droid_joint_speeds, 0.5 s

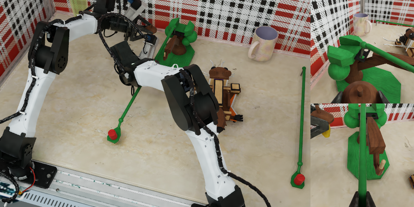R joints 50 126 94 -16 50 41, 443 22 118, 87 -17 -47, -19 -98 0, 10. L joints -8 145 121 -9 61 28, 589 78 136, 29 -92 -27, -95 -31 1, 45. Camera -397 -216 952, 62 17 -77, 27 -96 0

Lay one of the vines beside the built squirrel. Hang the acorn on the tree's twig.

[0.00, 0.00, 0.00, 0.00, 0.00, 0.00, 1.00, 0.00, 0.00, 0.00, 0.00, 0.00, 0.00, 1.00]
